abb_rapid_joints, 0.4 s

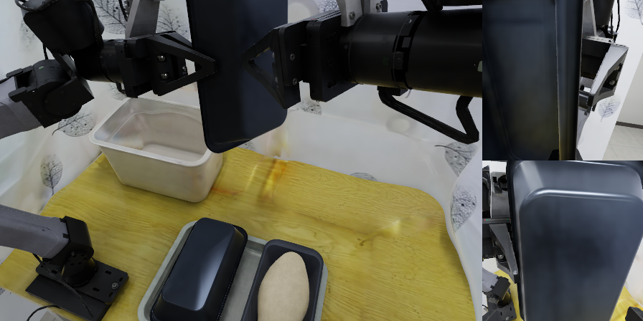R joints 64 78 125 -63 1 3, 145 -34 537, 42 86 -30, 89 -46 -5, 91. L joints -39 57 67 9 53 -28, 130 51 507, -6 -98 18, -97 10 23, 7. Camera -179 -108 692, 66 25 -70, 35 -94 0
T_ROB_R: MoveAbsJ [63.8,78.4,124.9,-63.3,0.6,2.7], vmax, fine, tool0;
T_ROB_R: g_MoveTo 90.9;
T_ROB_L: MoveAbsJ [-39.5,56.6,66.8,8.6,52.5,-28.4], vmax, fine, tool0;
T_ROB_L: g_MoveTo 7.0;

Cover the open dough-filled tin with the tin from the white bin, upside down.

T_ROB_R: MoveAbsJ [63.8,78.0,124.9,-63.1,0.3,2.4], vmax, fine, tool0;
T_ROB_R: g_MoveTo 92.0;
T_ROB_L: MoveAbsJ [-39.7,56.6,66.8,12.3,51.7,-27.7], vmax, fine, tool0;
T_ROB_L: g_MoveTo 0.0;
